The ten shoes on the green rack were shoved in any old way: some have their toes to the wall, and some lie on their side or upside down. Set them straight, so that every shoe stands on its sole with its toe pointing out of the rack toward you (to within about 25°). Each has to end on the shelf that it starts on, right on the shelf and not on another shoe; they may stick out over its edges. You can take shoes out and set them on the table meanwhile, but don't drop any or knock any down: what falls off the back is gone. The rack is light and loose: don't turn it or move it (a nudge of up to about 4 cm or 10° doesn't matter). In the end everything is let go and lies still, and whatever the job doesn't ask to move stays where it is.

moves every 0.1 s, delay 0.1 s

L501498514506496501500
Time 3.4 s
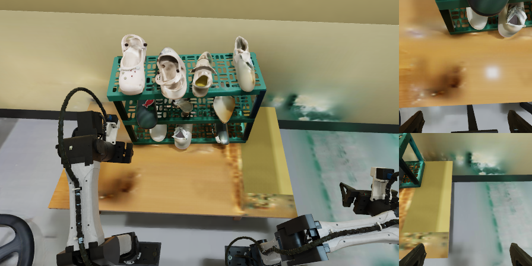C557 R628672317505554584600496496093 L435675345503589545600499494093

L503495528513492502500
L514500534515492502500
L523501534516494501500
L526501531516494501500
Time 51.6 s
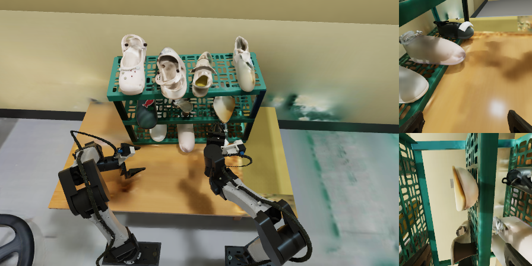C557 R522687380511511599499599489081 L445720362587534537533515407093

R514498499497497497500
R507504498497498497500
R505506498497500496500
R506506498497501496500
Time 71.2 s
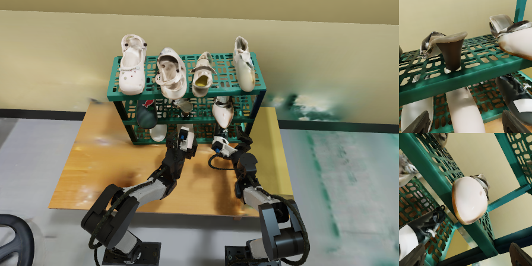C557 R536697380479504598556419515093 L491698382515509598598513484080

R497498500485492527500 L503477515512468489500
R497498499484492527500 L501484511509473492500
R497497498484492527500 L499490507506479494500
R497496497484493527500 L494496504503485497500
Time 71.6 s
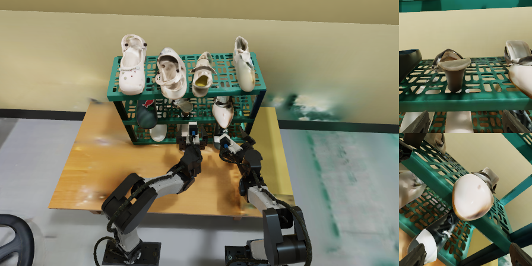C557 R537697380472510595573438528093 L496690386491497600600503509080

R496496496484493527500 L494500503501491499500
R496495496484493527500 L495504503499494500500
R496494496483493526500 L498506504498497501500
R496492495483492526500 L500506504498498502500
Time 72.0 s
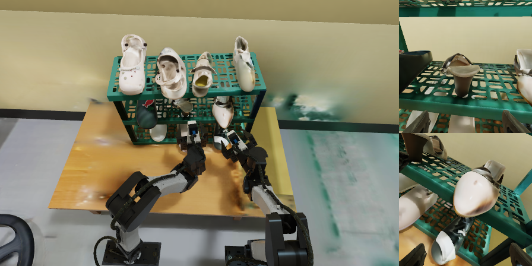C557 R538697378464516592584464539093 L494688386481495598598499519080

R496491495483492526500 L502506504498499502500
R495491494483492526500 L502506504
R495492493483492526500 L502506505
R495490492483492526500 L502506505
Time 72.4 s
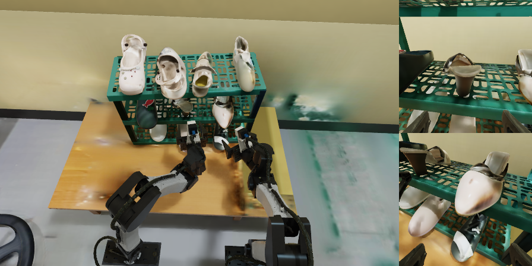C557 R538696377455520587588492547093 L494688386481495598598499519080

R495488492483492526500 L502506505
R495485492484492526500 L502506505
R496484491484492526500 L502506505
R497484491483493525500 L502506504
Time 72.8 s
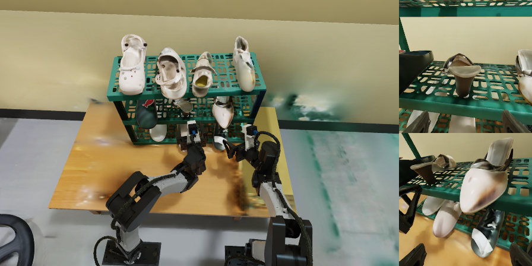C557 R538695375446520582584521550093 L494688386481495598598499519080

R497484491483493524500 L502506502498499502500
R497483491483492524500 L501505501
R498484491483492523500 L500503501
R499485491483492523500
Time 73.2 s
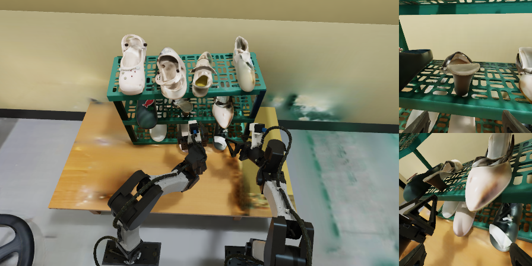C557 R538692372438519576573548548093 L495690387480496598598500520080

R499485491482492523500
R499487491482492523500
R500487492481492523500
R500488492481492522500
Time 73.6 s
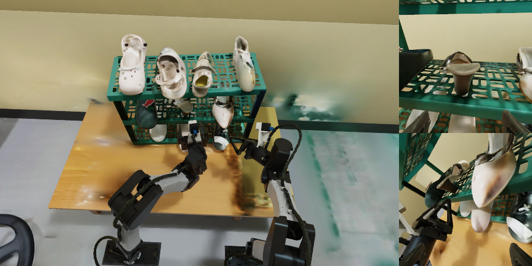C557 R539689370430515570558570542093 L495690387480496598598500520080

R501489493481492520500
R500493495485493515500
R501494496487494513500
R502495496488494513500
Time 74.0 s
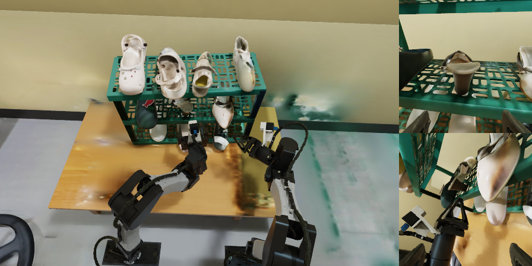C557 R540686367425512565541585533093 L495690387480496598598500520080

R503495497489495511500
R504494499491496509500
R504493499494497507500
R503494501496497505500
